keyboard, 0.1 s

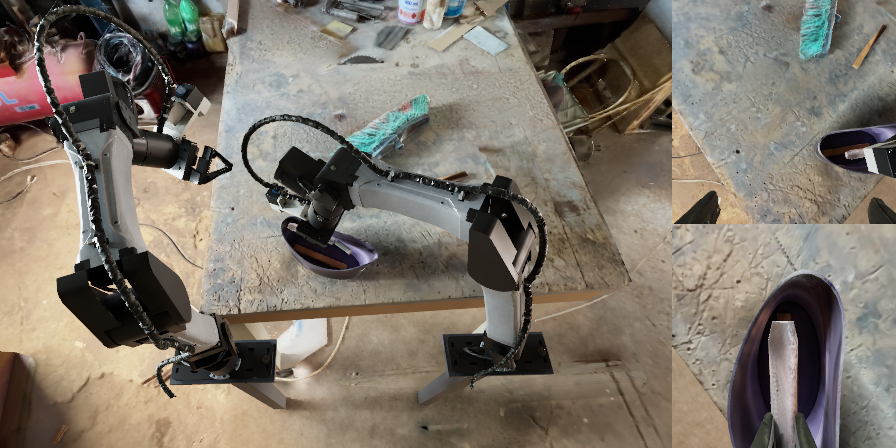R -52 716 387, -23 97 11, 42 0 91, 14. L -240 566 464, 50 75 45, 80 -19 -56, 92. Camera 839, -1 87 50, 100 1 0

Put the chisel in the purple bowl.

R> f16 x14
